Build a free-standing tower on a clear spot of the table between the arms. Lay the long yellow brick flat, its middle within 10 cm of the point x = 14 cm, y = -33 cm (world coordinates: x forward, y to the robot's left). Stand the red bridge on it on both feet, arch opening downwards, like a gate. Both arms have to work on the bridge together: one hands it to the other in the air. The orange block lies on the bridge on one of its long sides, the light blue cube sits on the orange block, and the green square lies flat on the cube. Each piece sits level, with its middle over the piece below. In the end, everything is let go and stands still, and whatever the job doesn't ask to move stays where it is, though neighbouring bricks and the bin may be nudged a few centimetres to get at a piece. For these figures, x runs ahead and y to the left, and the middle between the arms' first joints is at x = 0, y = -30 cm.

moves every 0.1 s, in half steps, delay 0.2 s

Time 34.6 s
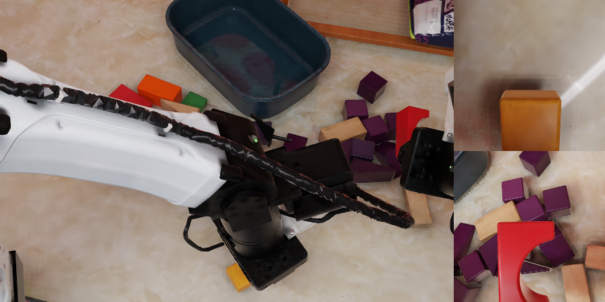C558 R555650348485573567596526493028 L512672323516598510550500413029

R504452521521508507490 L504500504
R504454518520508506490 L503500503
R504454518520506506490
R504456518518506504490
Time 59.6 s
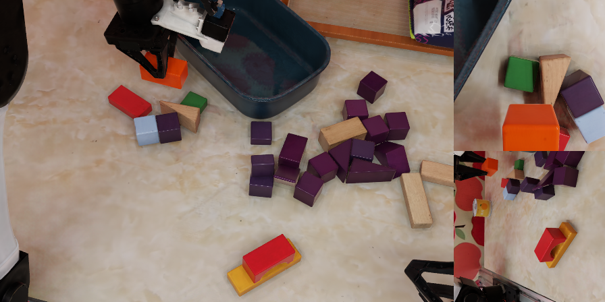C558 R545637305442546567549586484044 L480653382519598493472499404028

L537478432506460500490
L540480441509460497490
L543480444511458494490
L540480452513462493490
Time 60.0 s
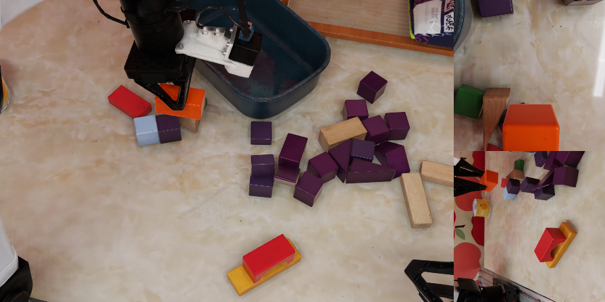C558 R545637305442546567549586484044 L487652365517598492488494401028

L543478452514460494490
L546480452513460493490
L540482458513462493490
L540482455513462493490
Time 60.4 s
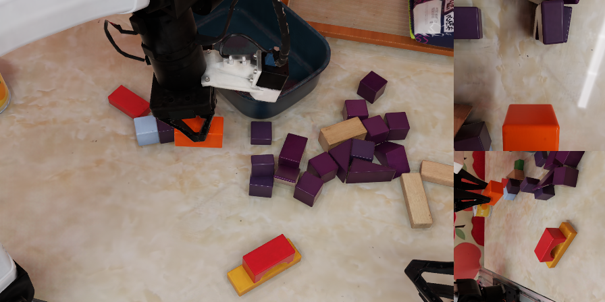C558 R545637305442546567549586484044 L493651355516599496501495400028

L541480454514460492490
L537480461513464490490
L540482458513462490490
L543482458513460490490
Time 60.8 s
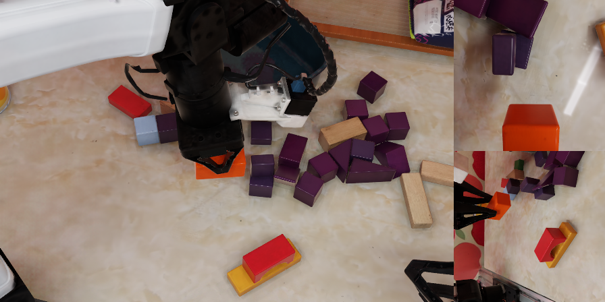C558 R545637305442546567549586484044 L499651344515599499514497401028

L537484464511464492490
L541488459511464489490
L540490461510462487490
L537494464510464487490
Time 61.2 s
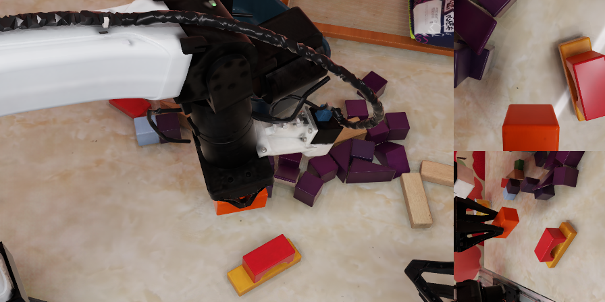C558 R545637305442546567549586484044 L505652333513599502529499404028

L536500471510466487490
L530506485510468487490
L527510493510472490490
L525510497510478490490
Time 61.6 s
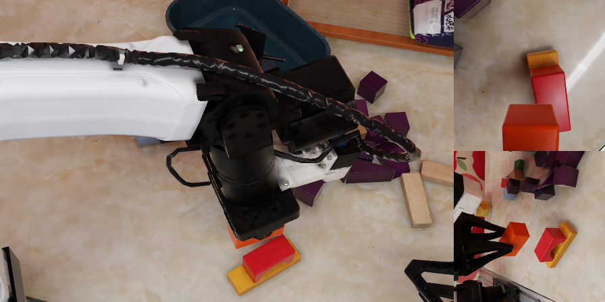C558 R545637305442546567549586484044 L509653326513599505539499408028

L523510500509482492490
L518508504507486490490
L515508507507488490490
L514510509509490492490
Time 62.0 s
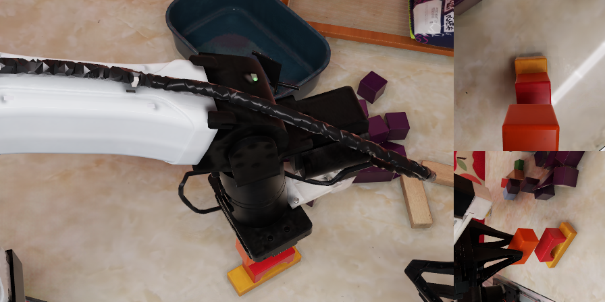C558 R545637305442546567549586484044 L511656323513599507547500412028

L514512509509492492490
L514514509509494492490
L514508511509494492490
L514502511509496492490
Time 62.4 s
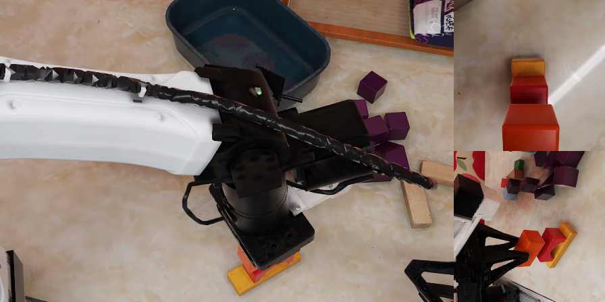C558 R545637305442546567549586484044 L511658322513599508550500413028

L515496513507496490490
L513494513507498490490
L511494514507498493490
L510496513507498493490
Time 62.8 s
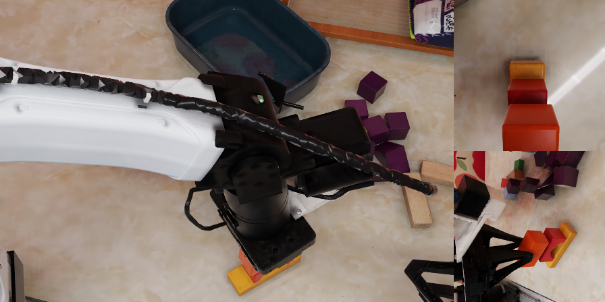C558 R545637305442546567549586484044 L512659322513599508551500414028

L508496511507498493490
L506496509506500494490
L503494506
L504490504
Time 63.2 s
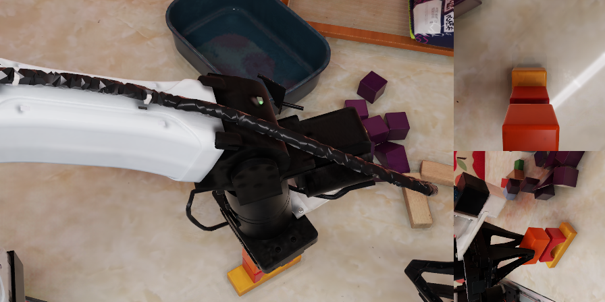C558 R545637305442546567549586484044 L513659323515598511551502414028

L501492501
L500492500
L500492500
hold
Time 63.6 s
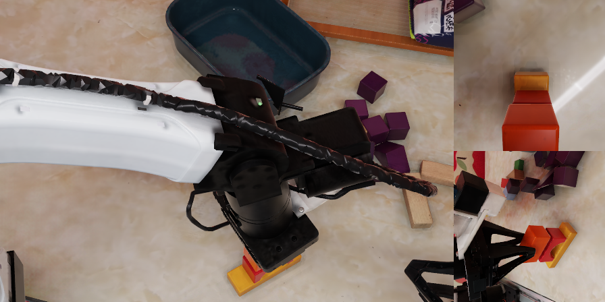C558 R545637305442546567549586484044 L513659324516598512551502414028

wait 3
L501508499
L501516499
L501516499
L500514500
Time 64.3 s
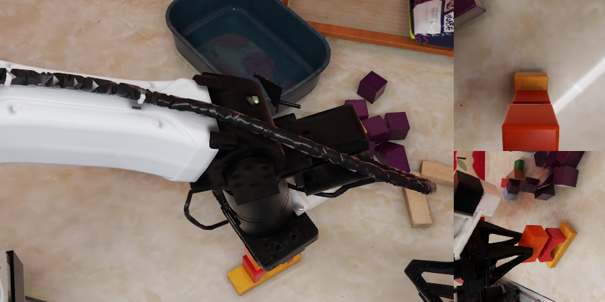C558 R545637305442546567549586484044 L513658324517598512551502414028

L503510500
L503508500
L501510499
L500510500
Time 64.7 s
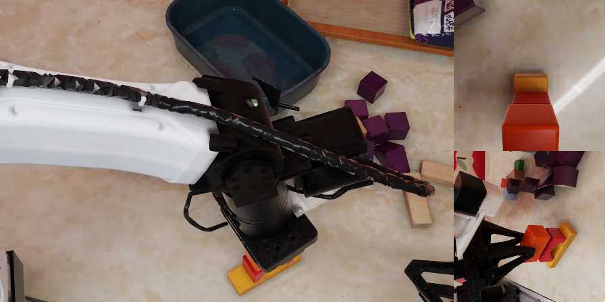C558 R545637305442546567549586484044 L513659324517598512551501414028

L500510500
L500508500
L500506500497500503521
L499506499497500503521
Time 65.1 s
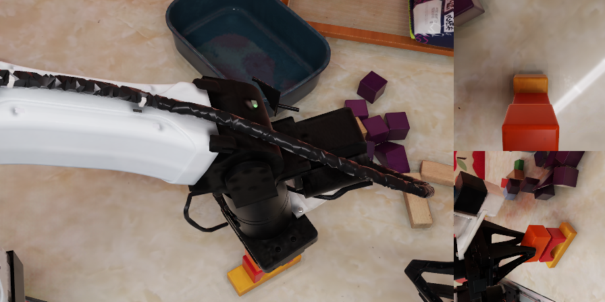C558 R545637305442546567549586484044 L513659324517598512551501414028

L500504497499500501516
hold
hold
hold
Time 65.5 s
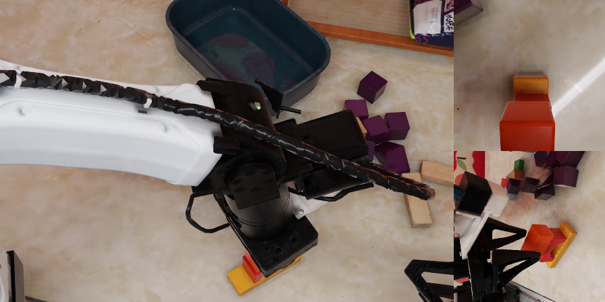C558 R545637305442546567549586484044 L513660324516598512551502414048

L496476501
L490452501
L473440521499504499500
L456436541500508497500
L443442553500510497500
L437456556501514499500
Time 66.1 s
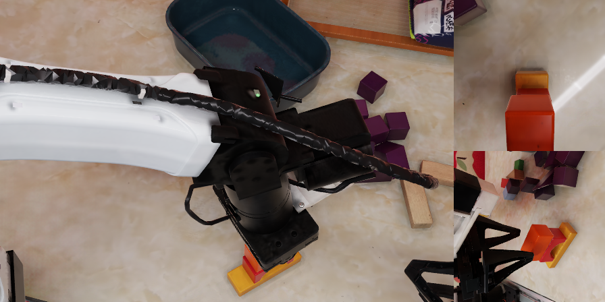C558 R545637305442546567549586484044 L511655327516598511551501414048

L439470555500518500500
L436480555500522500500
L435486553500522500500
L433490552499524499500
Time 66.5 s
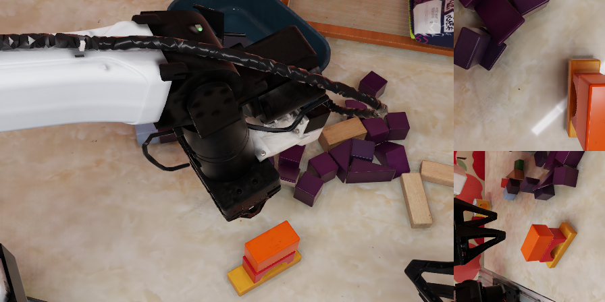C558 R545637305442546567549586484044 L501651338517598511549502413048

L439490549499526499500
L440492550500526497500
L442492549500526497500
L443490548500526497500
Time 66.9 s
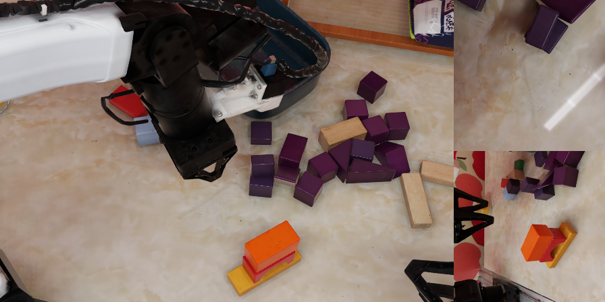C558 R545637305442546567549586484044 L491651349516598509543501410048

L444490549500526497500
L446492550500526497500
L450492555499526496500
L471490537500522494500
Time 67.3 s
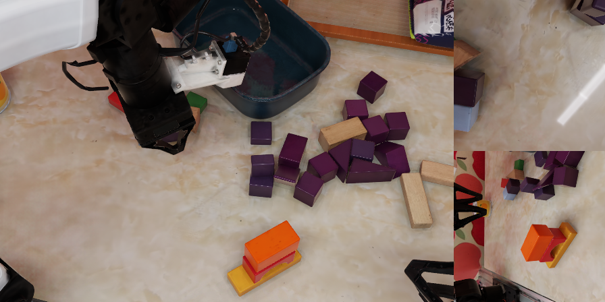C558 R545637305442546567549586484044 L480651358516598508537501407048

L477494531500522494500
L481494527500520494500
L480496531500516494500
L480496531500512497500
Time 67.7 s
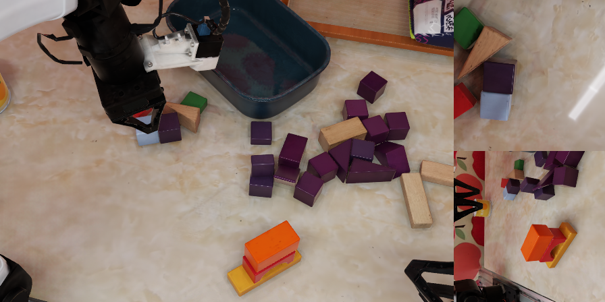C558 R545637305442546567549586484044 L474651365517598506529501404048

L487496521501512496500
L496492513500510494500
L499496510500508494500
L500500511500506494500
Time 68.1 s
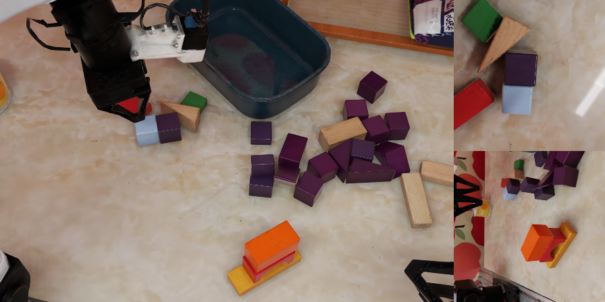C558 R545637305442546567549586484044 L470652369517598505525501403048

L500502511500504494500
L500504514500504494500
L501504516500504494500
L501504513500504494500
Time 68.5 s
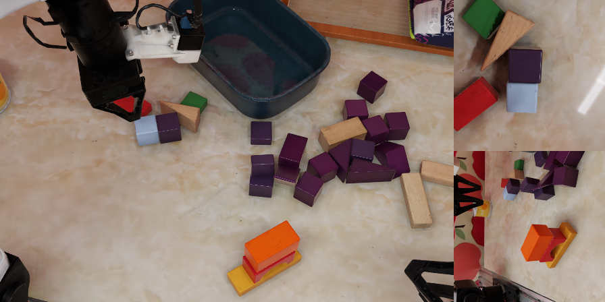C558 R545637305442546567549586484044 L469654370517598505523500403048

L504498510501502496500
L507494507503502494500
L507492504503502494500
L506492503
